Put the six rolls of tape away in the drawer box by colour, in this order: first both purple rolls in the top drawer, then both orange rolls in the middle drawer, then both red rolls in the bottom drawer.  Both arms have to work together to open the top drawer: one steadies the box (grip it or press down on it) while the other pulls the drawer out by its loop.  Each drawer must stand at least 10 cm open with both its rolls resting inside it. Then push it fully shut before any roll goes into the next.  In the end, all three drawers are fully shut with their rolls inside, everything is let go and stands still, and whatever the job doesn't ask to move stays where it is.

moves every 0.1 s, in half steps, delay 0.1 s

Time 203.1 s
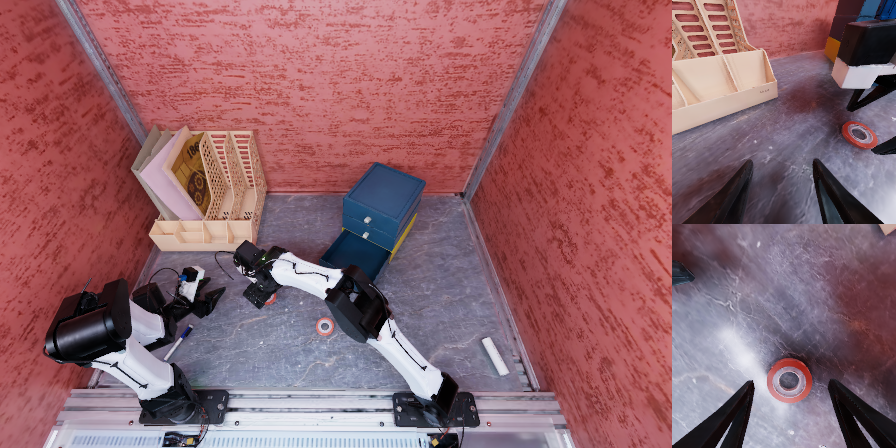C551 R449717356472594519556500583074 L413710359550536579585499447059

R506544496496500494500
R508534494496500494500
R508534494496500494500
R508532494496500494500
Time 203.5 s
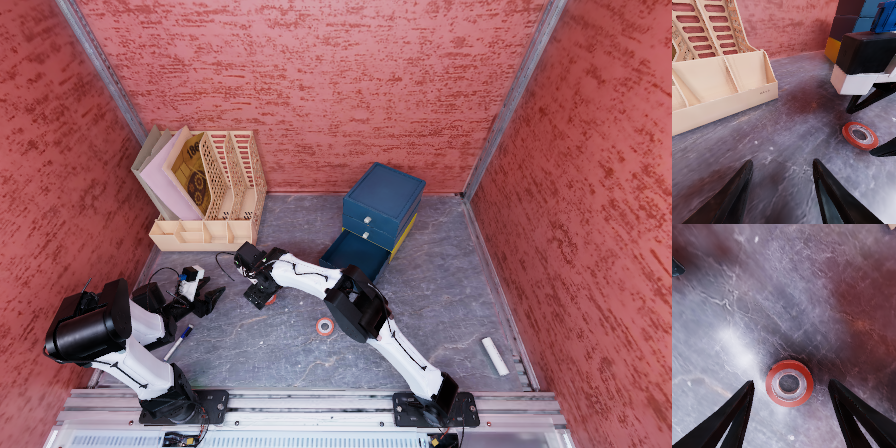C551 R449718356473594518556500583074 L413710359550535579585499447059

R506530496496500494500
R506528496496500494500
R506528496496500494500
R506528496496500494500
R504528495496500494500
R506528496496500494500
R506528496496500494500
R506526496496500494500
R504526495496500494500
R504526495496500494500
R506526496496500494500
R503524497
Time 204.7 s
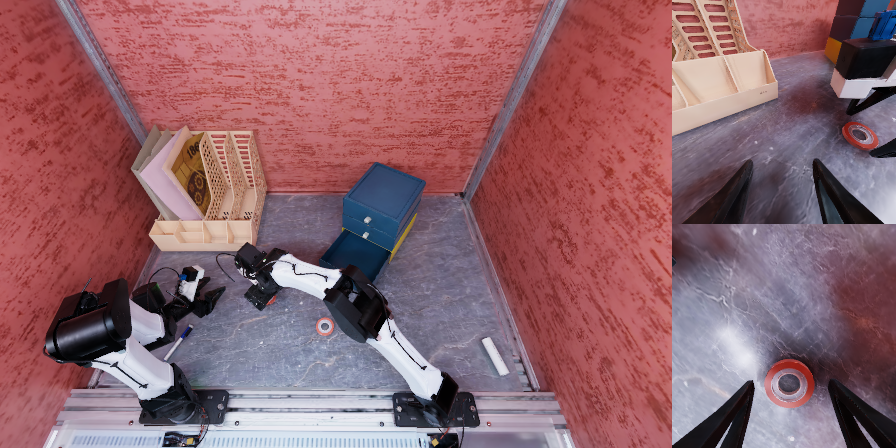C551 R450719356473595518556500583074 L413710359550535579585499447059

R503522497
R503522497
R503522497
R503522497
R503522497
R503522497
R503522497
R503522497
R503518499
R501510498
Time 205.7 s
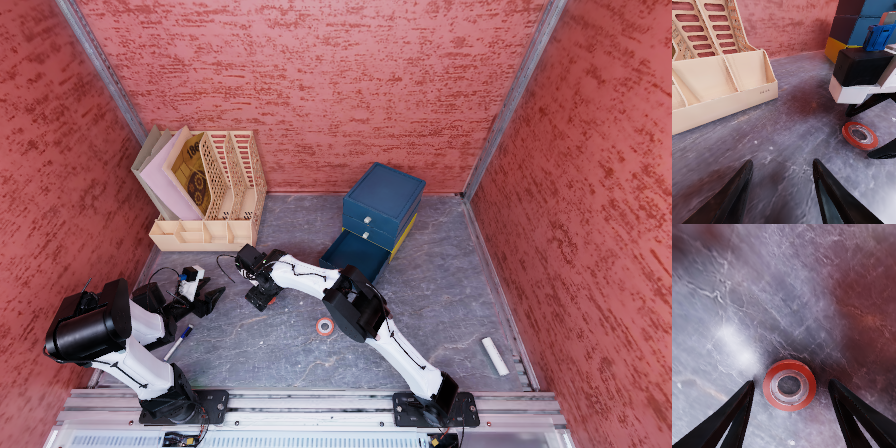C551 R451721355475595517556500583074 L413710359550536579585499447059

hold
hold
hold
R500500500500500500466
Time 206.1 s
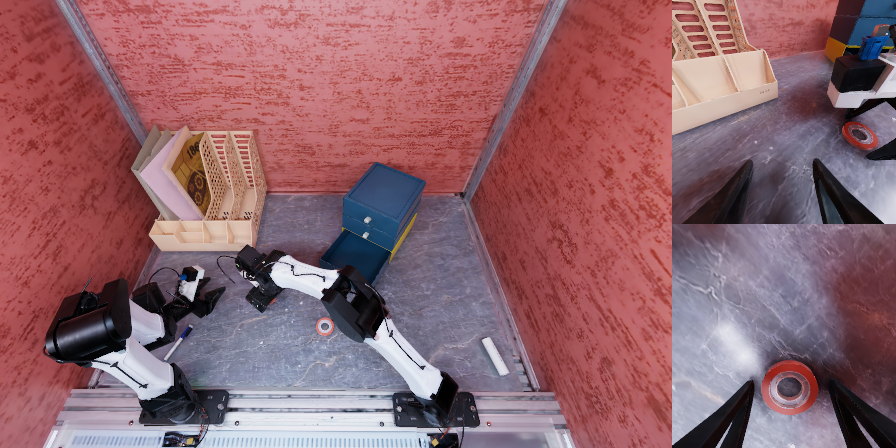C551 R451722355476596516556500583074 L413710359550536579585499447059

R498500499500500500466
R500500500500500500481
R498500499499500502488
R500500500499500502488
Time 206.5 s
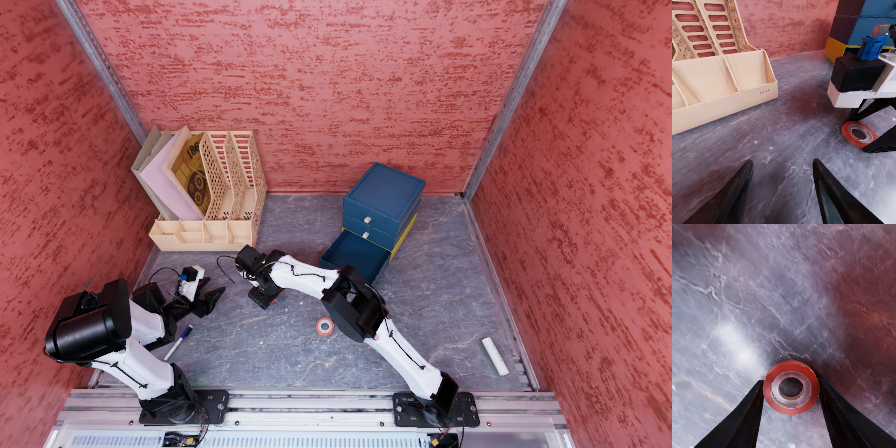C551 R451722355476596516556500583053 L413710359550536579585499447059

R498500499500500500488
R492466506506500508490
R484432510510500514490
R493408515513500517490
R502382520515500518490
R540364532517498512490
R579366541516498503490
R620388552513500494490
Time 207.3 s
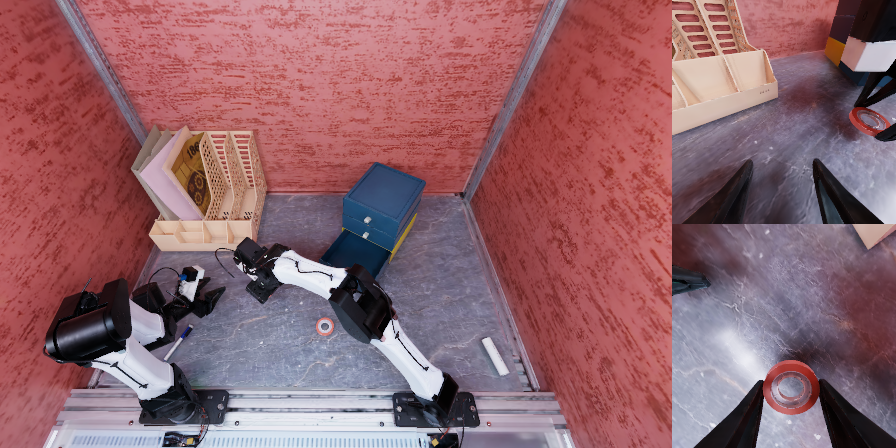C551 R453707358470593521556499583053 L413710359550536579585499447059

R639408556511500487490
R641424552509498484490
R637428545508496484490
R636430542508496484490
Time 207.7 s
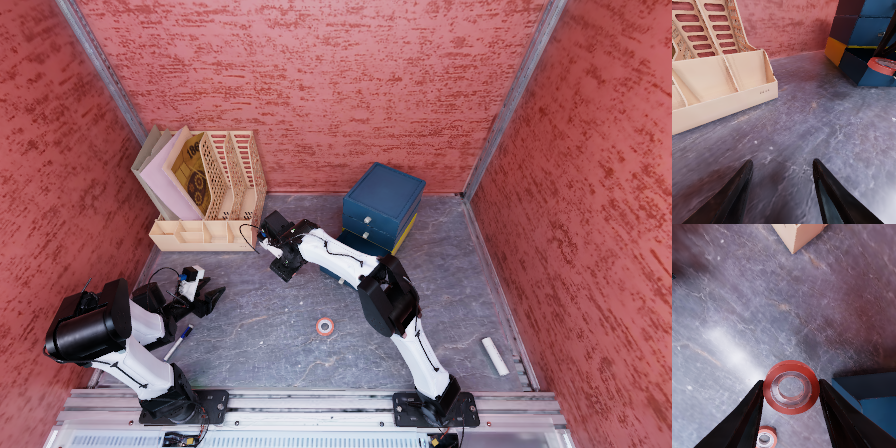C551 R473697369477594525559493581053 L413710359550536579585499447059

R636432540509496484490
R637432545509496484490
R636432547509496486490
R629444549509496486490
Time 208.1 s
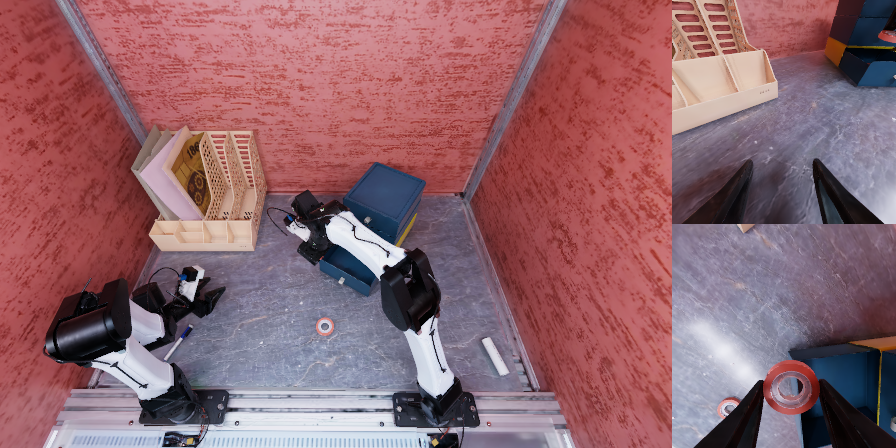C551 R491690377484595527559487579053 L413710359550536579585499447059

R622450551508496488490
R590482540502496488490
R560510528495496490490
R527536513490496491490
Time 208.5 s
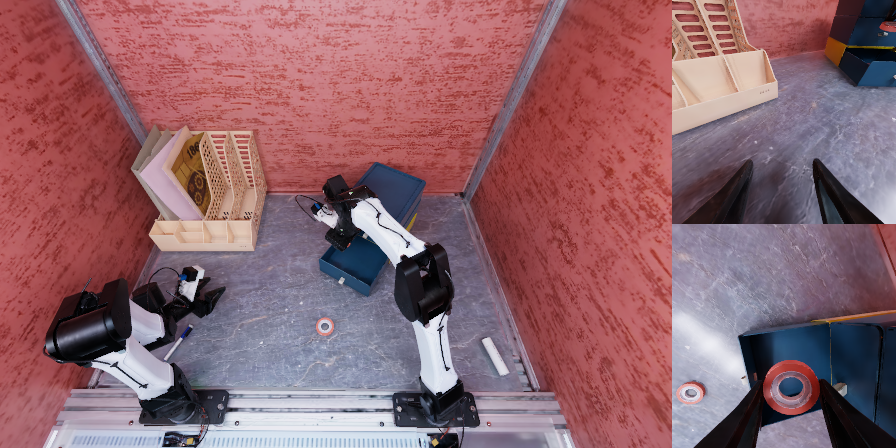C551 R511687386491595529561482577053 L413710359550536579585499447059

R508560502486496491490
R504566495484496491490
R502558494486496491490
R504554493488496492490
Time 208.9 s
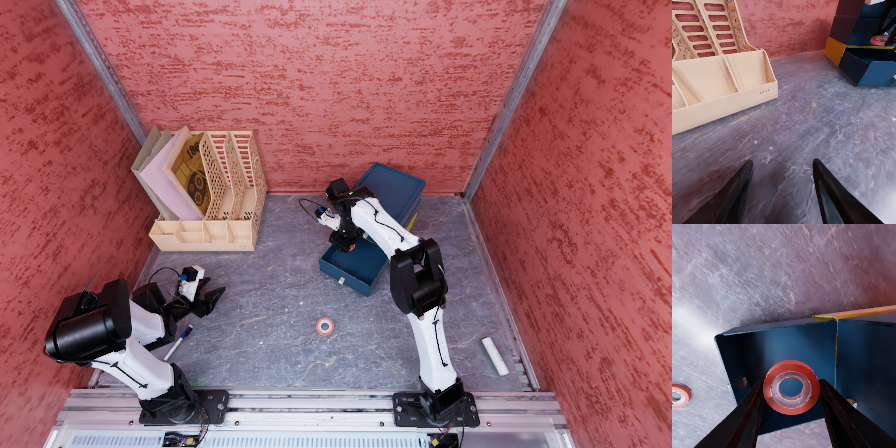C551 R512698387496598520560486579053 L413710359550536579585499447059

R504552493487496494490
R505552491487496494490
R505556491487496494490
R504556489487496494490
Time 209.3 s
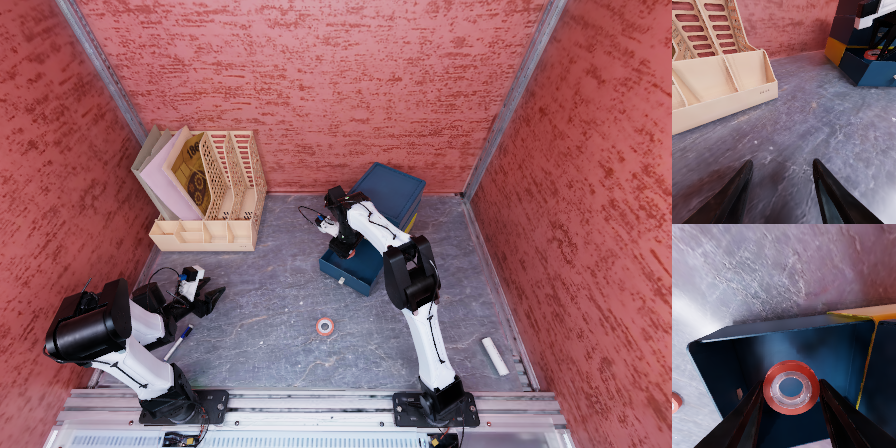C551 R512705386499599515559489580053 L413710359550536579585499447059

R504556487487498494490
R496542488490496497490
R487528489494496500490
R488514492
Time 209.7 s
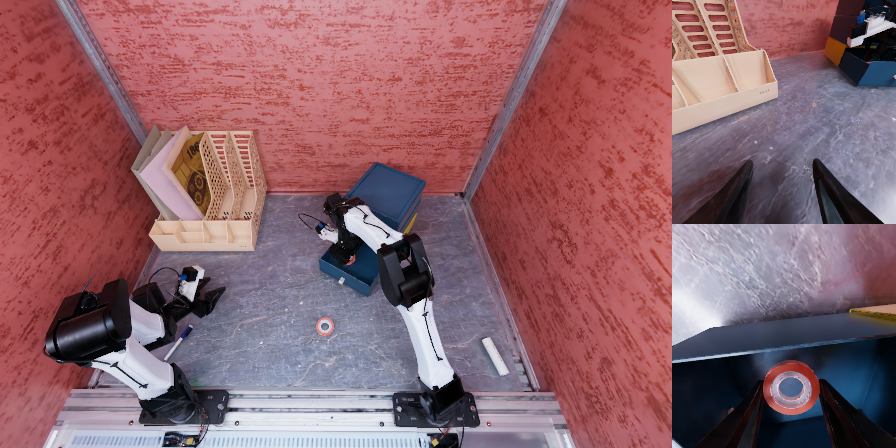C551 R513714385502600509559492580053 L413710359550536579585499447059

R488506492
R492502493
R494502494
R494502492
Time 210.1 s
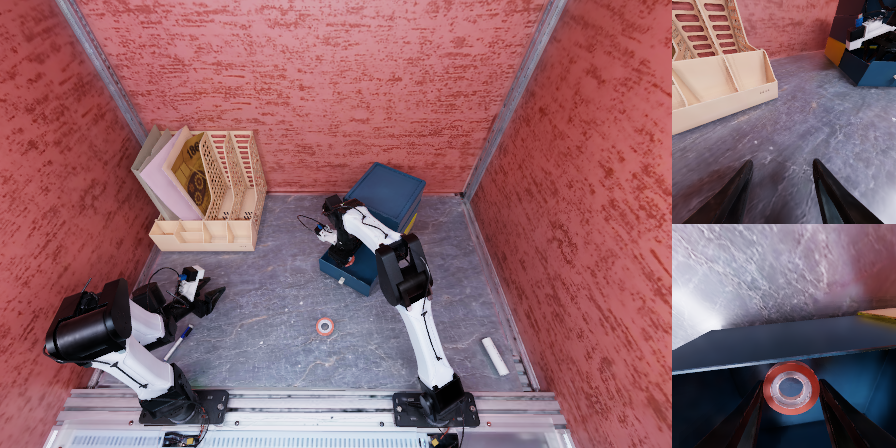C551 R512714385502600509558492581053 L413710359550536579585499447059

R494502492
R494504492
R494502492
R494504492
R494502492
R494504492
R494502492
R494502492
R494502492499498502514
R494502492499498502508
R494504492497498501505
R495504490
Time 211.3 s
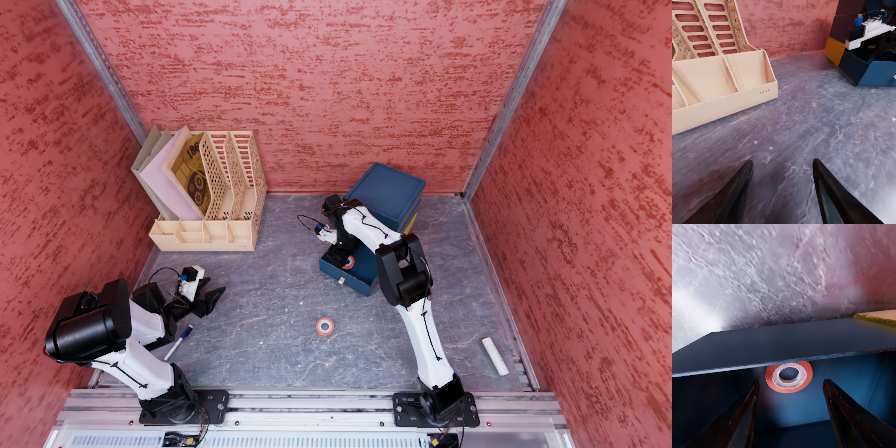C551 R512714385501600510558492581061 L413710359550536579585499447059

R497504489
R497504489
R497504489
R488476492504496508500
R478448495510494514500
R479420499516494516500
R482388505523496518500
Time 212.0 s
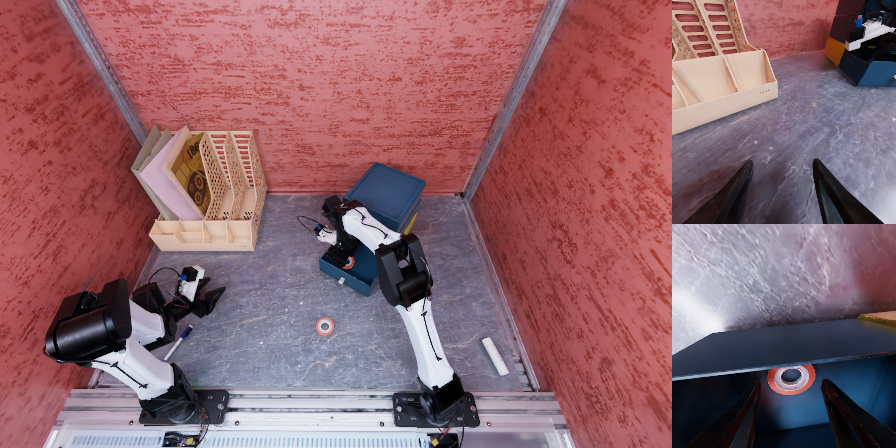C551 R511713385500600510558492581061 L413710359550536579585499447059

R485370508528496518500
R488372504528496518500
R492382499524496516500
R493390496525496514500
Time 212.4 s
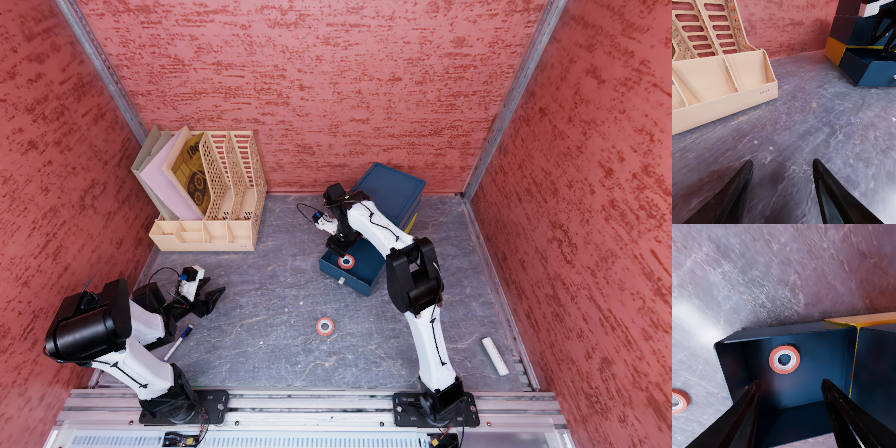C551 R510698386493598521559487580061 L413710359550536579585499447059

R490388491524498516500
R490386484524500516500
R483404461520504517500
R479426436514508515500
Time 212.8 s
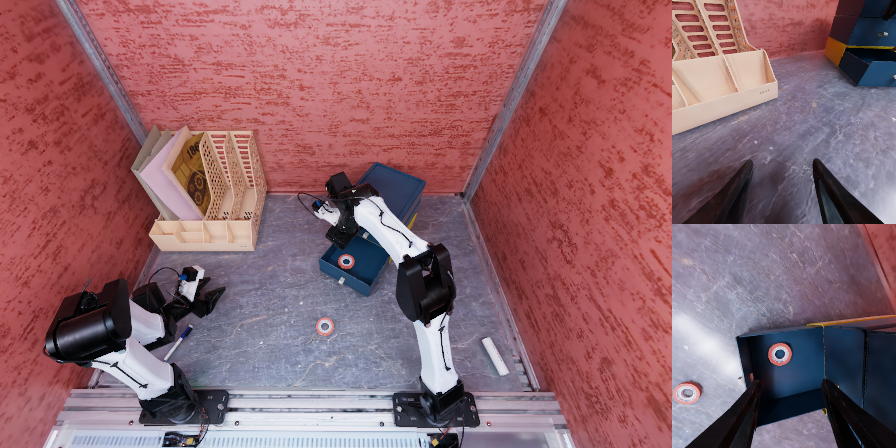C551 R509683385487594532560482578061 L413710359550536579585499447059

R471466402503512511500
R468490384499514510500
R465510375492516510500
R467518376492516510500
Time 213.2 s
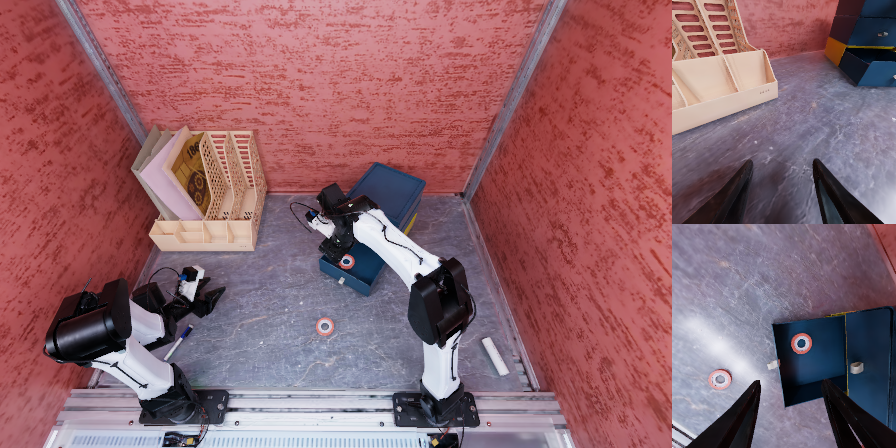C551 R503683366486595528562487578061 L413710359550536579585499447059

R461522382491516514500
R458528383489516515500
R455538386488514517500
R454546390489512520500
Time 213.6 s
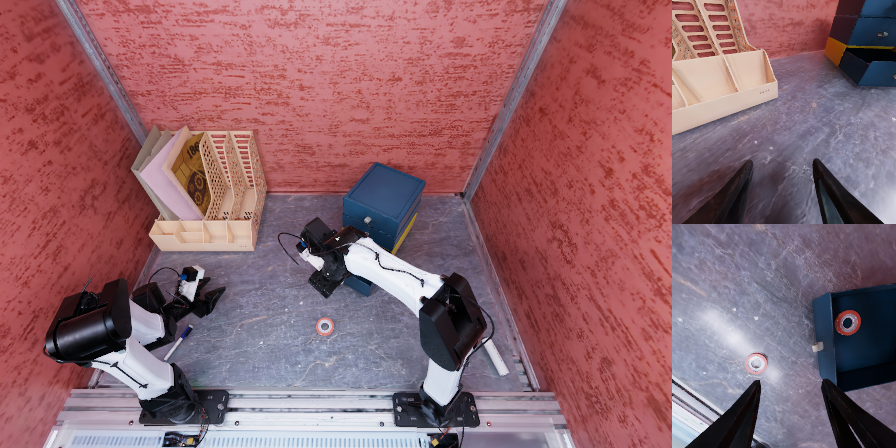C551 R498691345486597520565494576061 L413710359550536579585499447059

R462558410491510516500
R467564432495506515500
R488554471499506508500
R506546494501506503500
